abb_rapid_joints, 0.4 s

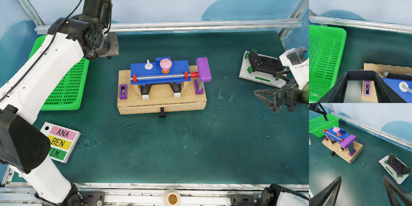R joints -20 67 61 -47 -44 -43, 306 -292 241, 64 51 -58, 62 -79 0, 91. L joints -18 107 103 -50 -18 -21, 474 207 223, 62 13 -77, 17 -99 -4, 54. Camera 2 6 708, 47 5 -88, 2 -100 -5
T_ROB_R: MoveAbsJ [-20.2,67.4,61.0,-47.2,-44.3,-43.2], vmax, fine, tool0;
T_ROB_R: g_MoveTo 90.6;
T_ROB_L: MoveAbsJ [-18.3,107.4,102.7,-50.3,-18.5,-20.9], vmax, fine, tool0;
T_ROB_L: g_MoveTo 54.0;

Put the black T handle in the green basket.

T_ROB_L: MoveAbsJ [-7.9,104.5,99.4,-46.4,-11.0,-13.1], vmax, fine, tool0;
T_ROB_L: g_MoveTo 49.0;
